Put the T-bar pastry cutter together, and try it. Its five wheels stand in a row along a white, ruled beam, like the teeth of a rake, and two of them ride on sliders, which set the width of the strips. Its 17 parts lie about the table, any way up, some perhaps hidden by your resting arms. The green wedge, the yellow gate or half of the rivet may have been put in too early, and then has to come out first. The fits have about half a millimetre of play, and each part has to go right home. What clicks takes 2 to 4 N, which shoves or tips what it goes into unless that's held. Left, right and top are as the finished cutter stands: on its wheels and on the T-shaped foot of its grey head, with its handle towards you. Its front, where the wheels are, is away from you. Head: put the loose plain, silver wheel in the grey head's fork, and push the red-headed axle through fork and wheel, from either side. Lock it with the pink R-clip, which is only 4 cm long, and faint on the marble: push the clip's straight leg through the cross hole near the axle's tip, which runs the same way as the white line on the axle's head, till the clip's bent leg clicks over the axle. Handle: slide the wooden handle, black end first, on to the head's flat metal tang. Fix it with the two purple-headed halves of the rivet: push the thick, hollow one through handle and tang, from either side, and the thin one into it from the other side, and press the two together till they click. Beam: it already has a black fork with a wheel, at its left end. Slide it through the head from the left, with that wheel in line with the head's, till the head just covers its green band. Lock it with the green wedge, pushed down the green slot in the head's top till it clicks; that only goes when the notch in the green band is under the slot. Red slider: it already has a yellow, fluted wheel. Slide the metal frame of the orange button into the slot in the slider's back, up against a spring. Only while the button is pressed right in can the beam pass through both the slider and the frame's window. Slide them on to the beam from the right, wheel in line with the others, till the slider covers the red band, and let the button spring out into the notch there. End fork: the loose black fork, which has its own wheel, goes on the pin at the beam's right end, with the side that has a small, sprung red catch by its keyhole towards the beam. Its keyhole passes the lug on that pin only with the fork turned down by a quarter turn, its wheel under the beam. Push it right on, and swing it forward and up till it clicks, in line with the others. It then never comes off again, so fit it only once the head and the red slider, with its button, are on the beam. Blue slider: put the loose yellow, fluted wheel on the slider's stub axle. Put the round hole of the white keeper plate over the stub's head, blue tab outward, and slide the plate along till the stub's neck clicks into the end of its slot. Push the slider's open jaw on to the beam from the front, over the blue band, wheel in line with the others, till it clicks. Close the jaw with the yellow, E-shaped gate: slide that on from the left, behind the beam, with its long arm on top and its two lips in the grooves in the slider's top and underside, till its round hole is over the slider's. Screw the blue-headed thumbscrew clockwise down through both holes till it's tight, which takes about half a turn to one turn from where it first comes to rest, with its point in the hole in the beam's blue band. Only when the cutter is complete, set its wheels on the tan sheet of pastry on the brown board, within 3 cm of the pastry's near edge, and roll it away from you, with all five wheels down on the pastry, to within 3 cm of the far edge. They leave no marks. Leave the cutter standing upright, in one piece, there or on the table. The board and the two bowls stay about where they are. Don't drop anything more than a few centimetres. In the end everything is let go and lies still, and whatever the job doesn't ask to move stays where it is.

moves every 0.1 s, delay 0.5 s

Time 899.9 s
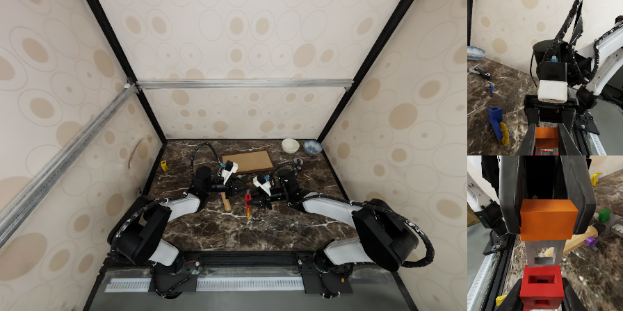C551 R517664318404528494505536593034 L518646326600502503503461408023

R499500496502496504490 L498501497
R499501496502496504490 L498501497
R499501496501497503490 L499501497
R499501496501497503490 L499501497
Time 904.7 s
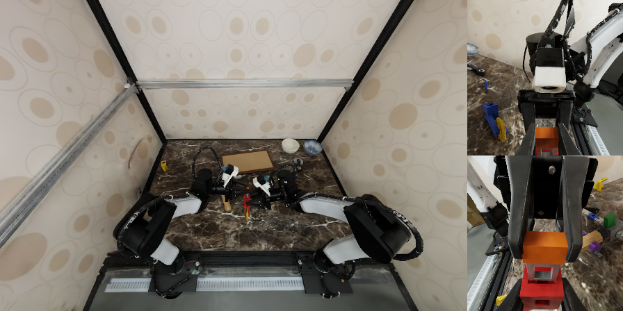C551 R516664318403524491499535594034 L518650324600502498499462407023

L500496501
L502498499
L503501498502498499490
L503501498
L502501499
hold
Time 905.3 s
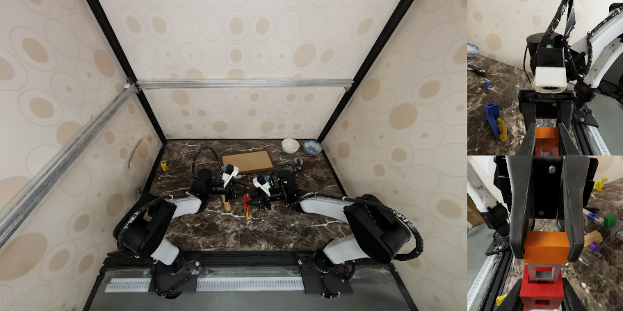C551 R516664318403524491499535594034 L518650324600503498500463407023

hold
hold
hold
hold
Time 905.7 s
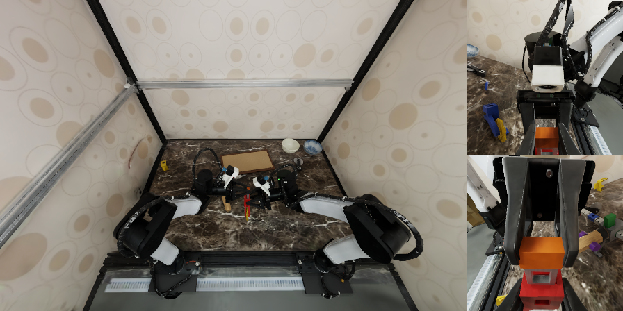C551 R516664318403524491499535594034 L519650323600502499500464407023

hold
hold
hold
L501502499500502502490
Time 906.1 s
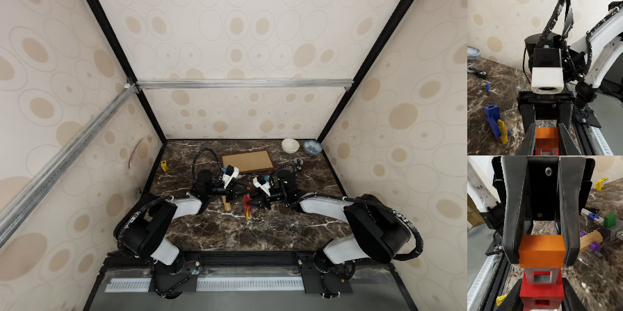C551 R516664318403524491499535594034 L519650323600502500500465406023

L501504499500503504490
L501503499500503504490
L501501499500502503490
R500498500 L501500498500502502490
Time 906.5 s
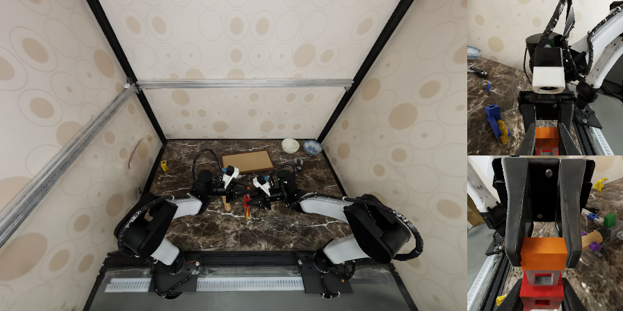C551 R516664318403524491499535594034 L519651324600502500501465406023

R500498501 L500499498
R500498501 L500499498
R500497501 L500499498
R500497501 L500499498
R500497501 L500499498
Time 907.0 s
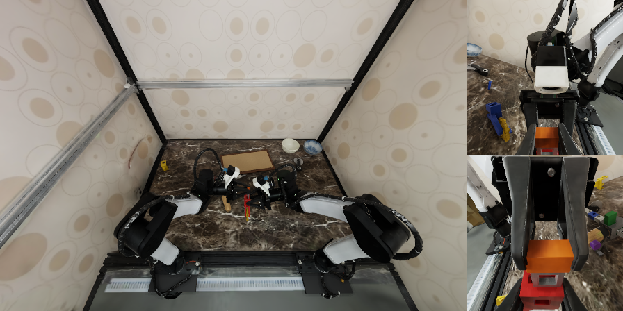C551 R516665317403524490500536593034 L519652324600504500502465406023

R500497501 L500499498
R500497501 L500499497
R500497501 L500499497
R500497501 L500499498
R500497501 L500499498
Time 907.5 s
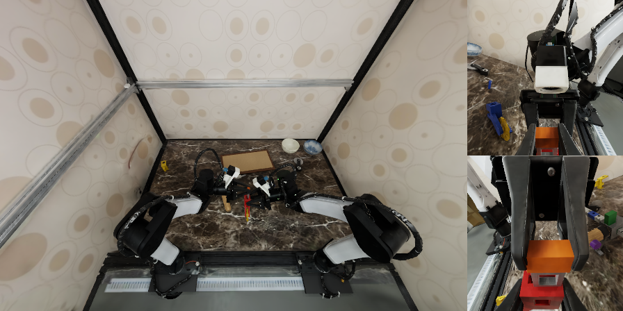C551 R516665317403524490500536593034 L519652324600505500502465407023

R500497501 L500499498
R501498501 L500499498
R502499502500501500490 L500499498
R502499502 L500499498
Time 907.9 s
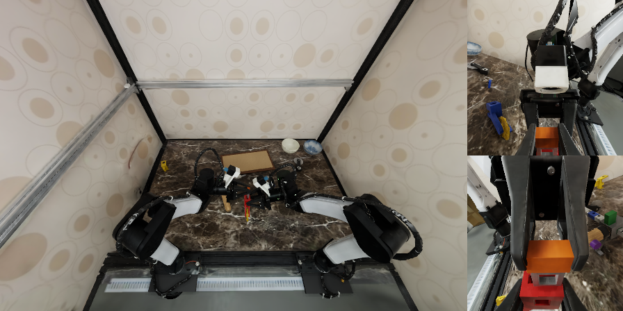C551 R516665317403524490500536593034 L519652324600505500502465406023

L500499498
L500499498
L500499498
hold
hold
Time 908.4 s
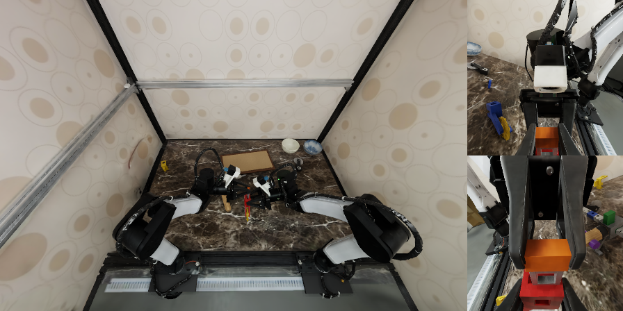C551 R517665318403524491500536593034 L519652324600505500502465406023

hold
hold
hold
L500501500
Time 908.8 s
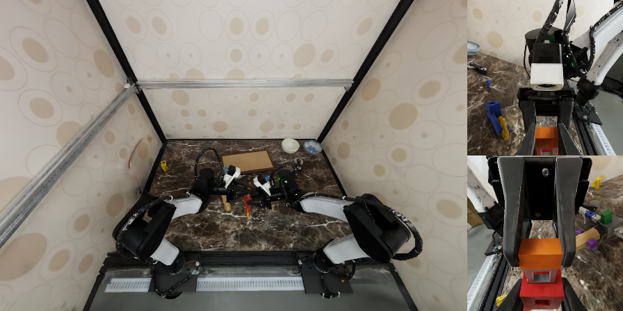C551 R517665318403524491501536593034 L519652324600506499501464407023

L499502500499500501490
L499504500
L499504500
L499503500
L499504501
L499504501
L499504501
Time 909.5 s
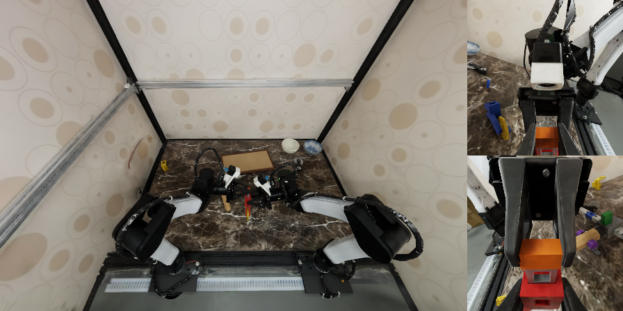C551 R517665318403524491500536593034 L519652324600506498501464407023

L499504501
L499504501
L500503501
L500503501
L500503501
L500503501
L499503501
L499503501
L500503501
L500503501
L500503501
L500505500
L499508499
L499510497
L499510497
L500510497
L500511497
L500510497
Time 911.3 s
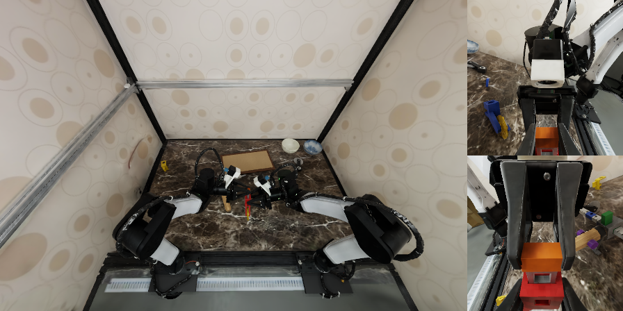C551 R517665318403524491501536593034 L519653323600506498500464407023

L500509498498499502490
L500509499497499502490
L500508499497499502490
L500508499497499502490
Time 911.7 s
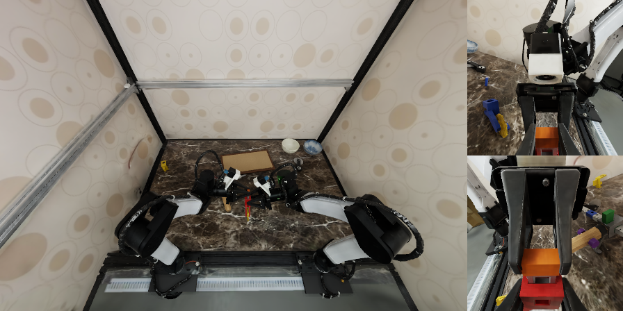C551 R517665318404525491501537593034 L519654322600505498500465406023

L500508499497499502490
L500508499497499502490
L500508499497499502490
L500508499497499502490
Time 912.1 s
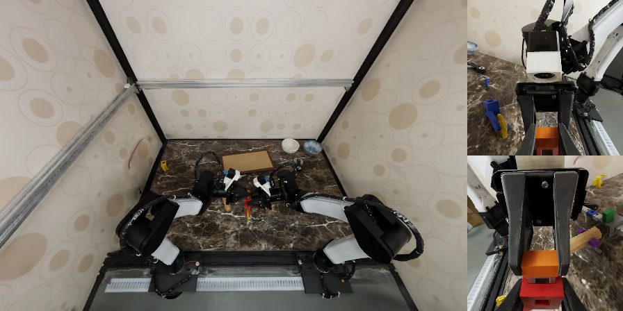C551 R517665318404525491501537593034 L519655322600505498500467406023

L500508499497499502490
L500508499497499502490
L500507499497499502490
L500507499496499502490
L500507499497500502490
L500506499497500502490
L500506499497500502490
L500506499497500502490
L500506499497500502490
L500506500497500502490
L500506500497500502490
L500506499497500502490
L500505499497500502490
L500506500497500502490
L500506500497500502490
L500508498497500502490
L499511497497500502490
L499511497497500502490
L499511497496500502490
L499511497495500502490
L499511497495500502490
L500512497495501503490
L500512497495501503490
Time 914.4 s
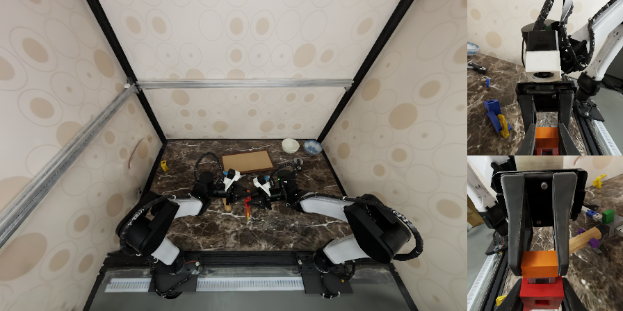C551 R517665318403525491501537593034 L519654322600505499500468405023

L500512497494501503490
L500512497495501503490
L500512497495501503490
L500512497495501503490
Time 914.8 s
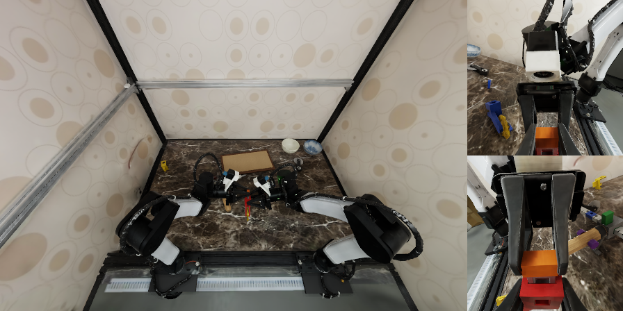C551 R517665318403524491501536593034 L519654322600504500501469405023

L500512497495501503490
L500512497494501503490
L500512497495501503490
L500512497495501503490
L500512497495501503490
L500508498496501502490
L499504499498500501490
L499504499
L499504499
L499504499
L499504499
L499504499
L499504499
L499504499
L499504499
L499504499
L499504499
L499504499
L499504499
L499504499
L499504499498500501514
L499504499498500501511
L499504499498500501510
R500504498 L501493503503500498500
R500504498 L501492503503500498500
R500504498 L501492503502500498500
R500503498 L501492503502500498500
R500504498 L501492503502500498500
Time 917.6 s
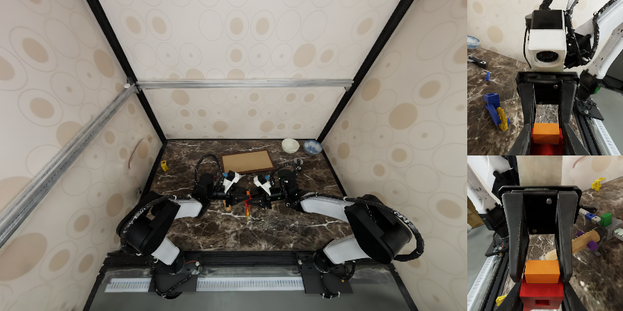C551 R517664318403524492501537593034 L518658321600507500502465407034

R500503498 L501492503502500498500
R500503498 L501492503502500498500
R500503498 L501492503503500498500
R500504498 L501492503503500498500
R500504498 L501493503503500498500
R500503498 L501493503503500498500
R500503498 L501493502503500498500
R500503498 L501493502503500498500
R500503498 L501493502502500498500
R500503498 L501493502502500498500
R500503498 L501493502503500498500
R506504500498502497490 L495494502502500499500
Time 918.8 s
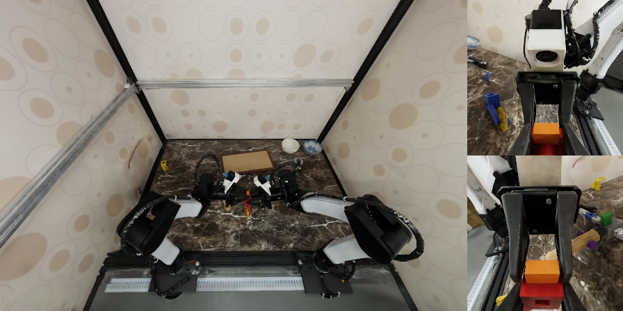C551 R517664318403524492501537593034 L518658321600507500502465406034

R512505501497506494490 L489495502
R522506504494511489490 L480496501500500499500
R531508507492516485490 L471498500499499500500
R537512507490519482490 L464495498499494502500
R538521505486519479490 L463485497502490503500
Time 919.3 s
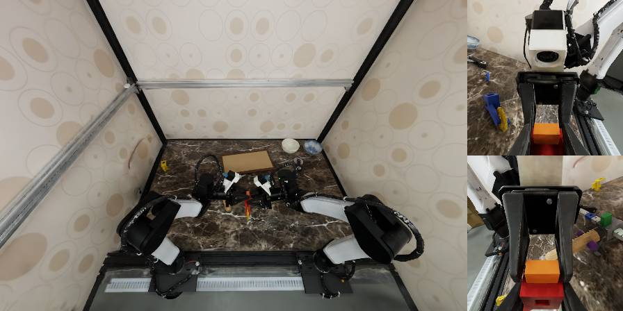C551 R517664318403524492501536593034 L518658321600507500502464407034

R539528503483519477490 L470480496505485504500
R540530503482519476490 L476484497504481506500
R542529502482518475490 L482495501501477509500
R543527501481518475490 L484500505500474510500
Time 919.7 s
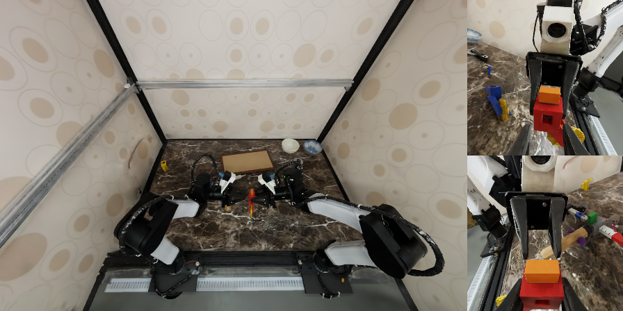C551 R524660321405530503514534593034 L511661321600509502505457410034

R544527500481517474490 L487503508500473511500
R545527497481516474490 L488504507499472511500
R546527495480515474490 L488505509499471511500
R546526493480514474490 L486504510499470510500
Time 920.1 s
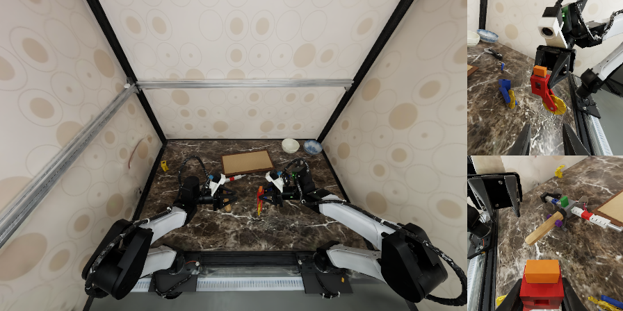C551 R534662324413546517536537586034 L503655318598514517521459411034

R546526493479513473490 L486504512499470510500
R547528492478512473490 L485504513499470509500
R548530491477511473490 L485503513500470508500
R549530488476511473490 L484499514501470507500
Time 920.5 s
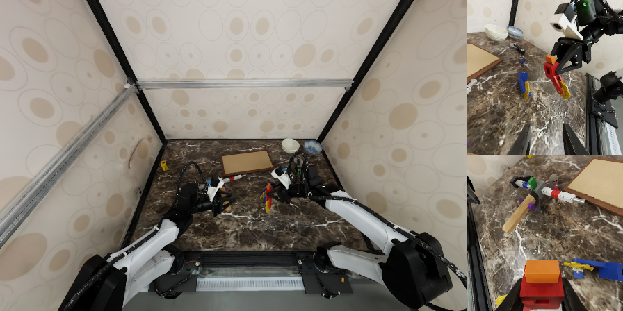C551 R546664328427564525556535575034 L501656316590525536544462418034

R549529487476510473490 L484496514502470507500
R549527487475509473490 L484493515503469506500
R550526486474507473490 L485489515504469505500
R550526485474506473490 L486485516505467504500
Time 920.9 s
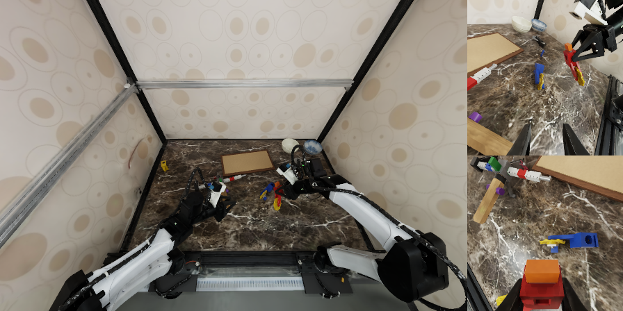C551 R557666331445580526572529563034 L501661315577537552564466431034

R551526482473505474490 L486487515505466504500
R550525481472504474490 L486488514505466504500
R551526480471503475490 L485489514505465503500
R550526480471502475490 L485490513505465503500
